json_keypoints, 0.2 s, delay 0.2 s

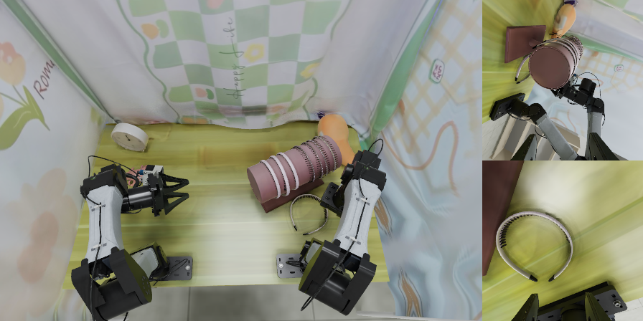R 146 -300 115, 2 5 -100, -56 -83 -6, 42. L 178 126 228, 29 -92 -26, 43 -12 89, 48. Camera -111 -38 954, 46 1 -89, -2 -100 -2
{"right": {"points": [143.2, -306.1, 234.3, 163.5, -274.0, 116.3, 128.8, -325.6, 112.7]}, "left": {"points": [143.7, 236.2, 259.2, 192.8, 121.6, 257.8, 163.5, 129.8, 197.3]}}

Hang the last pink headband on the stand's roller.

{"right": {"points": [141.0, -306.2, 225.4, 157.5, -278.7, 105.6, 121.2, -329.6, 105.2]}, "left": {"points": [142.8, 235.4, 262.2, 193.0, 121.3, 267.0, 165.6, 127.1, 204.7]}}
